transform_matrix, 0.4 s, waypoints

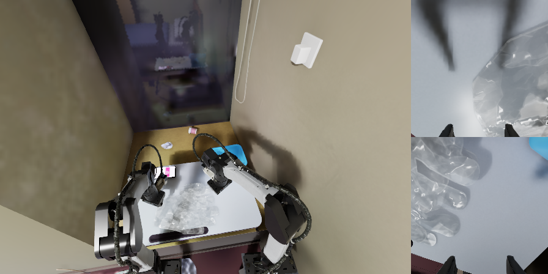R 289 -55 125, 8 -1 -100, 59 -80 6, 46. L 268 250 51, -2 -3 -100, -39 -92 3, 45. Camera -56 29 877, 66 -4 -75, -6 -100 0
right matrix: 0.803 0.591 0.078 0.289 0.594 -0.804 -0.014 -0.055 0.055 0.058 -0.997 0.125; gripper: 0.046
left matrix: 0.919 -0.394 -0.023 0.268 -0.395 -0.918 -0.026 0.250 -0.011 0.033 -0.999 0.051; gripper: 0.045

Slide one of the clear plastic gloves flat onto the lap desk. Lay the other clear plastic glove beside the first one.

right matrix: 0.684 0.729 -0.025 0.293 0.730 -0.684 0.007 -0.029 -0.012 -0.023 -1.000 0.046; gripper: 0.045
left matrix: 0.908 -0.419 -0.017 0.271 -0.419 -0.908 -0.022 0.249 -0.006 0.027 -1.000 0.047; gripper: 0.044
